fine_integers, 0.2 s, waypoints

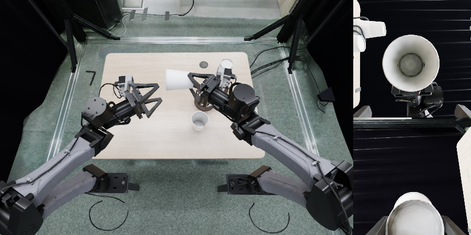R 313 -46 300, 64 77 -2, -2 -2 -100, 57. L 262 71 300, 50 -86 3, -4 1 100, 92. Camera -45 -6 837, 38 1 -92, 1 -100 -1
31319,-4642,30018,-15247,5502,-5330,5708,26214,7052,30039,15059,3836,4391,9179

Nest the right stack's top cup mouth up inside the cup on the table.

31257,-4586,29843,-15311,5510,-5308,5412,26892,6709,30131,15066,3825,4371,9184
